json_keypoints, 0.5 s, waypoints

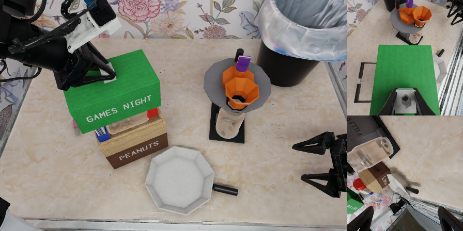R 217 -302 121, 28 73 -62, -61 -37 -70, 92. L 310 142 356, 28 -59 -75, -89 -45 2, 24. Camera 3 -1 710, 51 3 -86, 3 -100 -2
{"right": {"points": [184.2, -390.1, 196.0, 251.3, -281.4, 160.9, 183.0, -322.7, 81.9]}, "left": {"points": [275.5, 213.7, 446.1, 290.0, 132.4, 356.3, 329.3, 152.3, 355.5]}}

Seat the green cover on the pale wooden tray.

{"right": {"points": [184.3, -390.2, 195.8, 251.6, -281.3, 161.1, 182.8, -322.7, 81.6]}, "left": {"points": [280.8, 214.2, 439.0, 301.6, 131.9, 352.6, 331.2, 146.0, 352.5]}}
